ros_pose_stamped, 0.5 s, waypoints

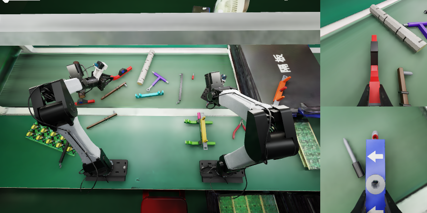R 362 -265 46, 40 -25 -88, -50 -86 2, 26. L 482 308 51, 58 -62 -53, -71 -70 3, 14. Camera 3 5 773, 38 2 -92, 1 -100 -2
right_pose: {position: {x: 0.3616, y: -0.2651, z: 0.0458}, orientation: {x: 0.936, y: -0.251, z: 0.235, w: 0.072}}
right_gripper: {position: 0.0258}
left_pose: {position: {x: 0.4824, y: 0.3075, z: 0.0513}, orientation: {x: 0.808, y: -0.333, z: 0.444, w: 0.199}}
left_gripper: {position: 0.0139}

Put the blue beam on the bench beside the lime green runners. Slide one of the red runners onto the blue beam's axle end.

right_pose: {position: {x: 0.3617, y: -0.2589, z: 0.1493}, orientation: {x: 0.931, y: -0.255, z: 0.251, w: 0.073}}
right_gripper: {position: 0.0000}
left_pose: {position: {x: 0.4229, y: 0.2518, z: 0.1173}, orientation: {x: 0.798, y: -0.337, z: 0.463, w: 0.188}}
left_gripper: {position: 0.0000}
